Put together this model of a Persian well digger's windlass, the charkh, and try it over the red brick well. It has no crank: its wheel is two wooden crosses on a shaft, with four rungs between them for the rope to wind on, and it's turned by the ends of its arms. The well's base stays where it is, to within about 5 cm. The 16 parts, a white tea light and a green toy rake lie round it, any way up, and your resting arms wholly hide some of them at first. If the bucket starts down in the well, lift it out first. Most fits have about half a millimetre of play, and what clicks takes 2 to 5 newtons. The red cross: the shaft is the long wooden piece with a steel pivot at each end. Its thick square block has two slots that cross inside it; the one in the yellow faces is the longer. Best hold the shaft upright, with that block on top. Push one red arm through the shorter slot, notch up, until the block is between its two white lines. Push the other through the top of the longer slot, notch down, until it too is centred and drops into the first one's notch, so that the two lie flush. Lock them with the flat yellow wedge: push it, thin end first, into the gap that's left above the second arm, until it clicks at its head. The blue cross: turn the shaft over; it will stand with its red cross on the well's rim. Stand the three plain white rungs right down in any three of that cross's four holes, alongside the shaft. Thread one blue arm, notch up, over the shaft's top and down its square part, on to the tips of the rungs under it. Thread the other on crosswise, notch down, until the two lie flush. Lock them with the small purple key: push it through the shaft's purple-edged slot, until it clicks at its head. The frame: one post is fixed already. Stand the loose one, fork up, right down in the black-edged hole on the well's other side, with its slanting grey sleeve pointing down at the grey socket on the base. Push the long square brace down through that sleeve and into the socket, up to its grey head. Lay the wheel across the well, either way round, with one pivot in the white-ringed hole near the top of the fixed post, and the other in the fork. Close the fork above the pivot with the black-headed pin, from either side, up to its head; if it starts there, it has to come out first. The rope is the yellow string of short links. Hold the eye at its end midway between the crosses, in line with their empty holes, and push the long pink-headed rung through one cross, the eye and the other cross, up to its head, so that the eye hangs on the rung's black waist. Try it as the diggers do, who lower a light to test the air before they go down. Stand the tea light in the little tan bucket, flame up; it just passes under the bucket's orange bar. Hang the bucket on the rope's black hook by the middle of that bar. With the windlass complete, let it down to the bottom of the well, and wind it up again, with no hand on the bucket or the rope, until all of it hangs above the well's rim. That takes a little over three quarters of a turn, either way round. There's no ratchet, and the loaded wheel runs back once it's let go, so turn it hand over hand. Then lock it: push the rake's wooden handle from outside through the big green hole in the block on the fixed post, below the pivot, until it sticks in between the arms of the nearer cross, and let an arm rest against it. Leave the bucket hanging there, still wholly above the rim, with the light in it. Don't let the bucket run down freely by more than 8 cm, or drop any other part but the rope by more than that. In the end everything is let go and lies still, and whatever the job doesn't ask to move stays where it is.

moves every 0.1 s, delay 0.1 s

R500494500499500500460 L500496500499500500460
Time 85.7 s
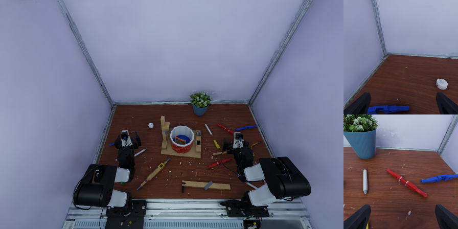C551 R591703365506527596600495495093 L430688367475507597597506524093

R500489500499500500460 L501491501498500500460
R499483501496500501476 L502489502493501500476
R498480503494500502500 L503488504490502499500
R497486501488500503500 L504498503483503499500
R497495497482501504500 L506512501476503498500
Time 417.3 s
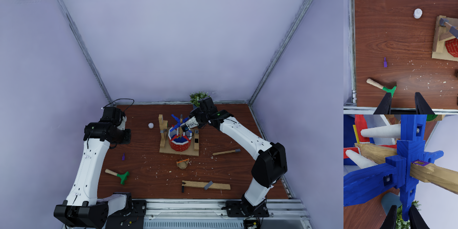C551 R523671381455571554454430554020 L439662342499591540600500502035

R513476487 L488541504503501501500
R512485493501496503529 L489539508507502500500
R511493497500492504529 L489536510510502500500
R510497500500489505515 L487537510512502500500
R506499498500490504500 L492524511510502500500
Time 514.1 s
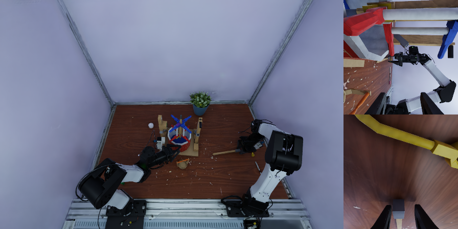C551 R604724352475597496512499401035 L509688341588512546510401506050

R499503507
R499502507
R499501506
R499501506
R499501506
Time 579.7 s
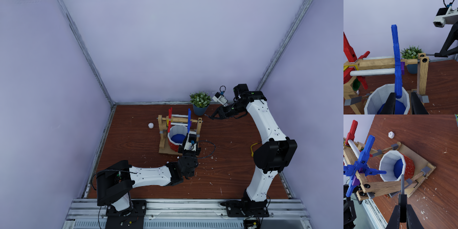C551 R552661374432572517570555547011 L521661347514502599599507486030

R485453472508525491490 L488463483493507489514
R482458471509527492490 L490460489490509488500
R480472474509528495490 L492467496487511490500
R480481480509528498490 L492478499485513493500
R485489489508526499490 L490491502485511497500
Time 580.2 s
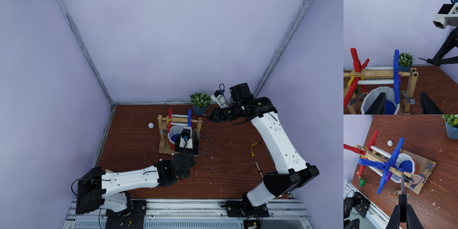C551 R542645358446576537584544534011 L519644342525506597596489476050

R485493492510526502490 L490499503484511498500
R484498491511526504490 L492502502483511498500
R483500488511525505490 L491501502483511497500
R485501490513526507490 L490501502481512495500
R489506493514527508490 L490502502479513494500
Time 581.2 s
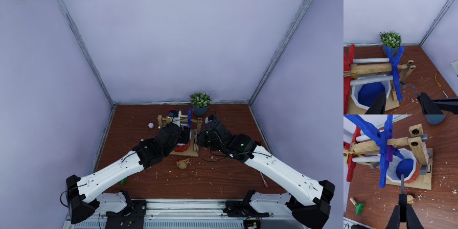C551 R531661342467571562590543498011 L514643349549538579586466463050

R505489524511513508490 L502507501484512492500
R506489524509511506490 L501508503485511493500
R505489518508508504490 L504508503485513492500
R503490513507506503490 L507506501485515490500
R502492510506504502490 L507502500488514490500
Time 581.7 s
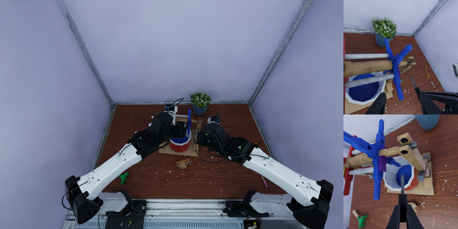C551 R531661346470566569587548491011 L513646353561546565578452461050

R502493509505504501490 L505501498491510492500
R502494508505504501490 L503498498495507494500
R502494508505504501490 L500497501496504495500
R502494506504503501490 L497498505497502496500
R501496504503502501490 L498497505498501497500
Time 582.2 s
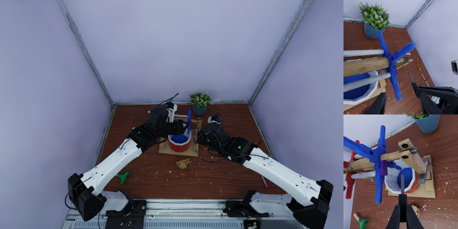C551 R532660347471564571587549491011 L513648354570548553571442459050

R501497502 L499496503
L500494501
L499494501
L498494501
L498495501
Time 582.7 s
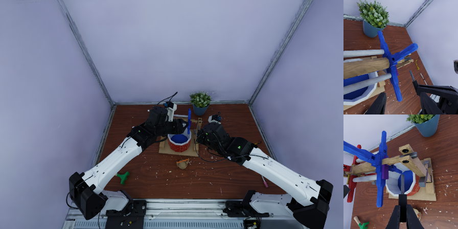C551 R532660348472562573586550491011 L514648354571548552569441459050

L498496501
L499496500
L499497500
L500497499
L499498499
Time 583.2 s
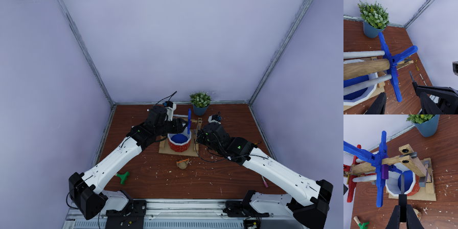C551 R532660348472562573586550491011 L513648355571547552569440460050

L499498499
L499498499
L499498500
L499498499
hold
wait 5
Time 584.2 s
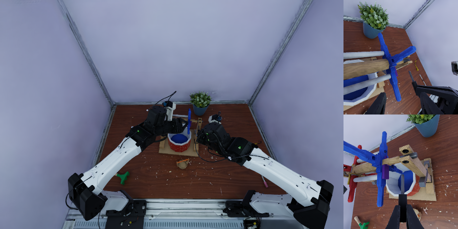C551 R532659348472562573586550491011 L513647355571547552569440459050

R502500502501501500490
R504498504503501501490
R505497505503502501490
R503495507504501502490
R500493509503501501490
R500495510
R499495511
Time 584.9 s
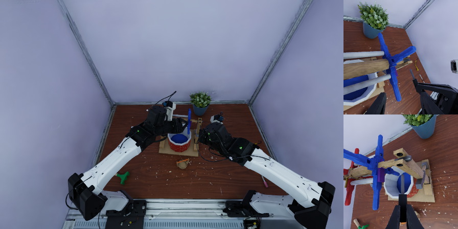C551 R534660349473562574585551489011 L513647355571547552569440459050

R497495509
R495495507
R493495505503498500490
R493495505503498501490
R494495505
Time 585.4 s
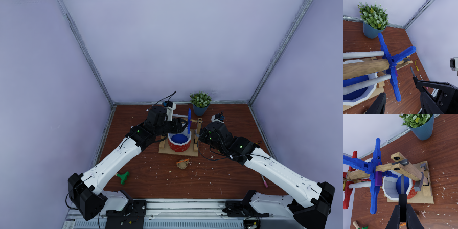C551 R535660350474561575585551488011 L513647355571547552569440459050

R495496504
R496498503
R498498502
R499497501
R500497500
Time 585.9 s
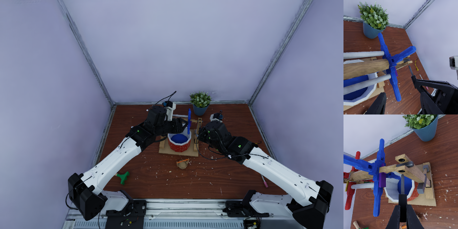C551 R534660352473560575585551490011 L513647355571547552569440459050

R500497500
R500498500
hold
hold
hold
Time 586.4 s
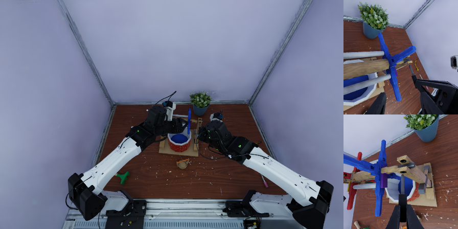C551 R534659352472559575585551491011 L513647355571547552569440459050

R500500501
R500500503
R500500504
R500501504
R500501504
R500501504499500499490
R500500503
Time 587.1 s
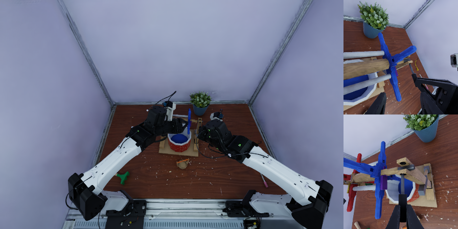C551 R534659353472560575585552490011 L513647355571547552569440459050

R500501502
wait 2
R500501498
R500500496498498499490
R500501497
R501502499
